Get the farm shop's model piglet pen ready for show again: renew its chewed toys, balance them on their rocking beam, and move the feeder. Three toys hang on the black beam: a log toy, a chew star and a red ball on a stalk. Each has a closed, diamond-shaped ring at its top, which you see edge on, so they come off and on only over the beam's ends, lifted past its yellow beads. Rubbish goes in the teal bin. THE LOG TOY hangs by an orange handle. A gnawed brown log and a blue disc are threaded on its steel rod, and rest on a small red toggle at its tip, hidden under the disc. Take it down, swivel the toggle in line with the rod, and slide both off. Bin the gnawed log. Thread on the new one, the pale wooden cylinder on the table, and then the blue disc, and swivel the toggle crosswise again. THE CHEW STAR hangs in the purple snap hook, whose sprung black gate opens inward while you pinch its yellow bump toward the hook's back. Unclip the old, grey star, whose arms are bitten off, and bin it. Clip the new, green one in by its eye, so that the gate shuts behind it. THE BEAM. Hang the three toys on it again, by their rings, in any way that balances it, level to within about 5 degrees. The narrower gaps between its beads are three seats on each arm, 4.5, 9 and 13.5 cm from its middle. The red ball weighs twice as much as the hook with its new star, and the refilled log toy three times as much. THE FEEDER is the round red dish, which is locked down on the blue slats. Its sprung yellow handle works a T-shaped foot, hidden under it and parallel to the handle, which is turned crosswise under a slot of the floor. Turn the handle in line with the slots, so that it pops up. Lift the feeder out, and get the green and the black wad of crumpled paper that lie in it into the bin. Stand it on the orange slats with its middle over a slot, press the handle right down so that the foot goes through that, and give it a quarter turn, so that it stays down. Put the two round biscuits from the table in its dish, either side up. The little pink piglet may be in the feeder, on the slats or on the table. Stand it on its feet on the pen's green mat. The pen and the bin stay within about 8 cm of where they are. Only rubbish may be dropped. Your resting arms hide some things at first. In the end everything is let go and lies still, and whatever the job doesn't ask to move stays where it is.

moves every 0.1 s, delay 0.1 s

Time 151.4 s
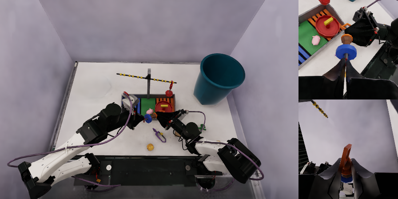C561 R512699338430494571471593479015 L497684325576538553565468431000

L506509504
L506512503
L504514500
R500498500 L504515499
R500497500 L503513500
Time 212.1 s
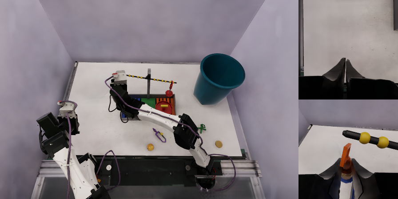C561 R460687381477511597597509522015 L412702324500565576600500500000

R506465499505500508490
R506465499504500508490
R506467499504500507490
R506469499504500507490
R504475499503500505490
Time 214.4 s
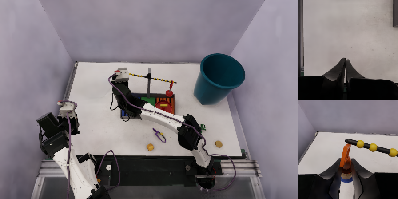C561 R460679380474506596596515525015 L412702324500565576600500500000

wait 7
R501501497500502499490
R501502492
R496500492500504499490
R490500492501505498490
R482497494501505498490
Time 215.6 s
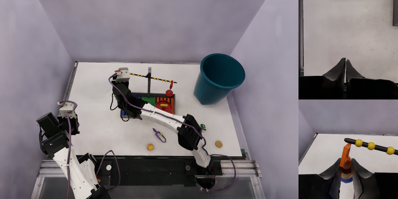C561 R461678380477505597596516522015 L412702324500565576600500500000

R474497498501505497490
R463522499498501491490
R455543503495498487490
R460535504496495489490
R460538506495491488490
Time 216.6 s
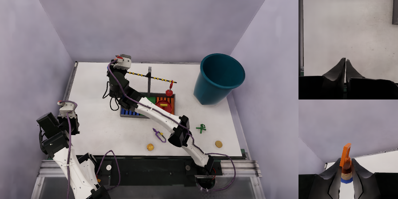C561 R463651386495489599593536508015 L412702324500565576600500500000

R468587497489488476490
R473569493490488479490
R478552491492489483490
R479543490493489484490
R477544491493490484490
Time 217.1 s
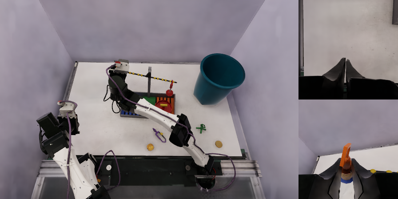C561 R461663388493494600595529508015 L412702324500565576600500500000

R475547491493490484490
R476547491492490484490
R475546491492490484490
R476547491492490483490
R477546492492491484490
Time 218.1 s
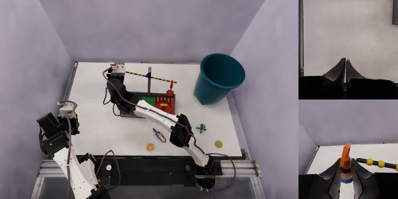C561 R457670385484499599597520516015 L412702324500565576600500500000

R500514504498502497490
R501508504
R502501503
R503493502501501503490
R503489501502501504490
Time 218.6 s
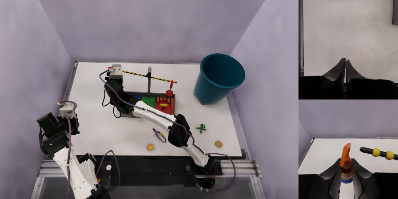C561 R455677386483504598598513516015 L412702324500565576600500500000

R503489501502501504490
R502489500502501504490
R502489500502501503490
R502491500501501503490
R502492500
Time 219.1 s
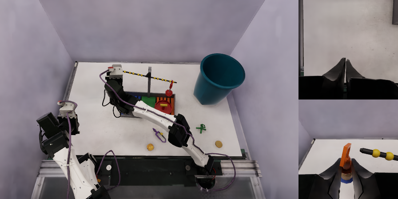C561 R455677386483503599598514516015 L412702324500565576600500500000

R502493500
R501493499
R501493499
R501493499
R501494500
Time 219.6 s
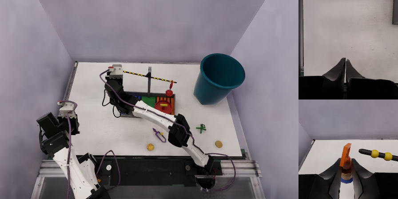C561 R456676386484503599598515516015 L412702324500565576600500500000

R501496499
R500497499
hold
hold
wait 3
R502500501
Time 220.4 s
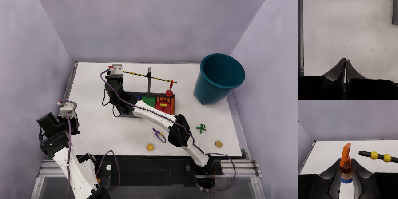C561 R456675386484502599597516515015 L412702324500565576600500500000

R502500501
R503501502
R503502501
R503503502
R504504502
R505504503
R506505504
R506504504
R505502503
R504500502
R502500501
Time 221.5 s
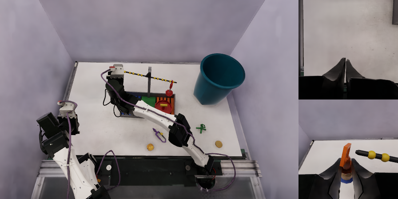C561 R457676387485503599598515515015 L412702324500565576600500500000

R502500500
hold
hold
hold
hold
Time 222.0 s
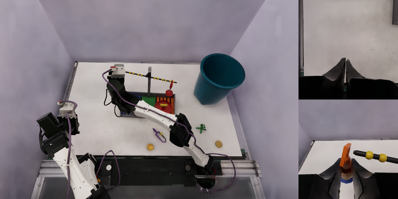C561 R458676387484502599597516515015 L412702324500565576600500500000

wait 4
R501501500
R503501500
R504501500
R505499501
R506497501
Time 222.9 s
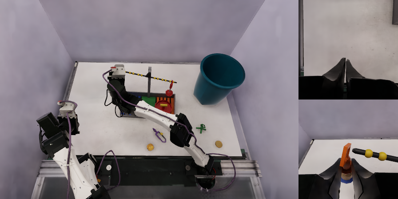C561 R458678386484503599598515516015 L412702324500565576600500500000

R506496501
R506497501
R505497501
R505498501
R505499501
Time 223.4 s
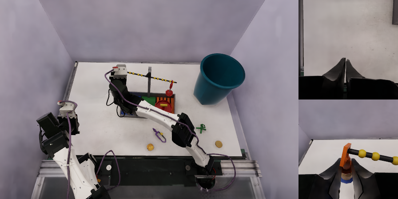C561 R460677387484503599598515516015 L412702324500565576600500500000

R505499501
R505499501
R503498501
R502498501
R501497501
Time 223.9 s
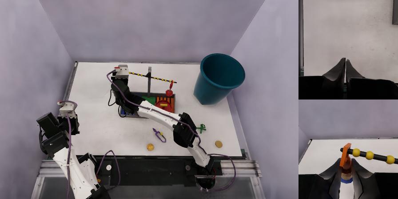C561 R462678387484503599598515516015 L412702324500565576600500500000

R500498501
hold
R501498501
R500498501
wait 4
R501499500
R503498499
R505499499
R508500499
R509502499
R509503500
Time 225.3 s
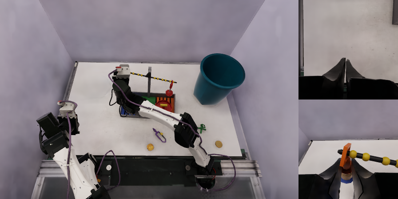C561 R463677387484502599597516516015 L412702324500565576600500500000

R508505500
R508506500
R508506499
R508505499
R508504499
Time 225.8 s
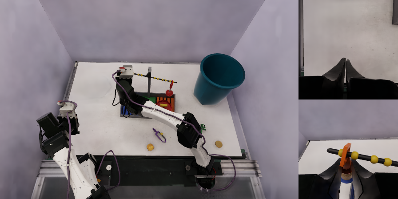C561 R467678387484502599598516515015 L412702324500565576600500500000

R508504499
R508505499
R508505500
R507506500
R507506500
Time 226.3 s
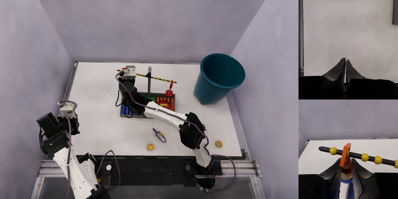C561 R470678386484502599597516515015 L412702324500565576600500500000

R507507499
R507507499
R505506499
R503504500
R501503500
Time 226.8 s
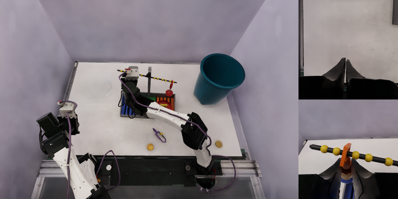C561 R473679386485502599597517515015 L412702324500565576600500500000

R500505500
R500505500
R500506500
R500505500
R500504500
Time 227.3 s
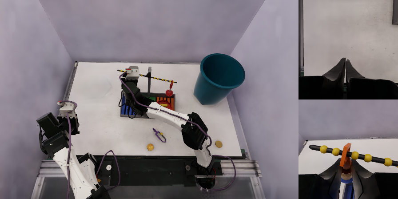C561 R473679386484502599597517515015 L412702324500565576600500500000

hold
hold
hold
hold
hold
hold
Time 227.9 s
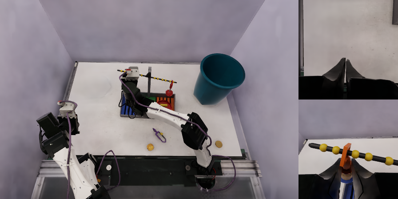C561 R473680386484502599597516516015 L412702324500565576600500500000

hold
R502502500
R504503500
R506504500499500499490
R509502499498500500490
R510501498497500500490
R511503497496500500490
R511506497495500499490
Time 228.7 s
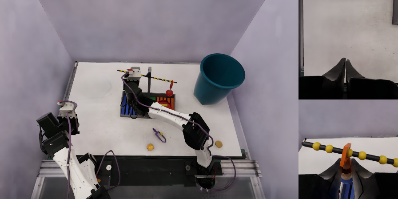C561 R475681386484503599597517516015 L412702324500565576600500500000

R511508497494500498490
R510509497494499498490
R510509496494499498490
R511509496494500497490
R511509496494500497490
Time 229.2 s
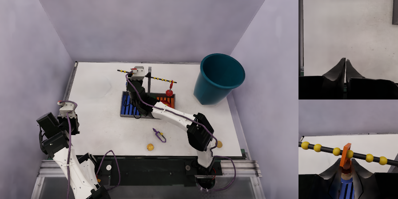C561 R480682386484507598597517515015 L412702324500565576600500500000

R511509496494500497490
R511510496494500496490
R512510497494500496490
R512510497494500496490
R512510497494500496490
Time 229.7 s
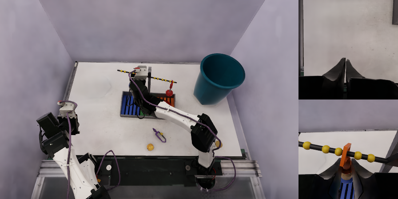C561 R484683385484512598598516514015 L412702324500565576600500500000

R512510496494500496490
R511510496495500496490
R511510496495500496490
R510509497495500496490
R509508498496501497490
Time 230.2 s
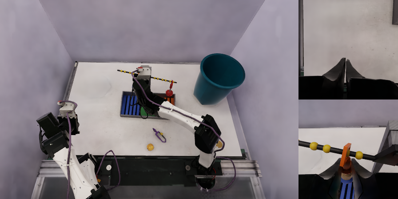C561 R488684384484516597598513514015 L412702324500565576600500500000

R506507498497501497490
R504507498497501498490
R502506498497500498490
R502506498498500498490
R502505498
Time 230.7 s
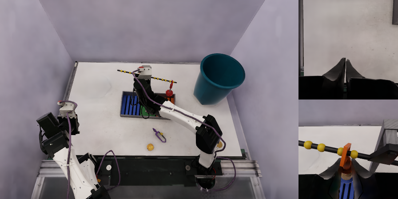C561 R489685384485518597598512513015 L412702324500565576600500500000

R502504498
R502504499
R502502499
hold
hold
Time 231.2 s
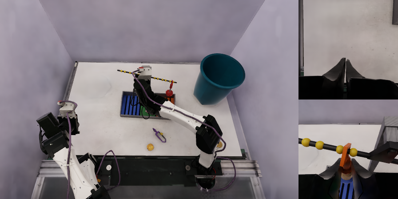C561 R490686384485519597598511513015 L412702324500565576600500500000

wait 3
R501502501500500497490
R501503501500500495490
R502503501500500492490
R502504502500499489490
R502504502500499488490
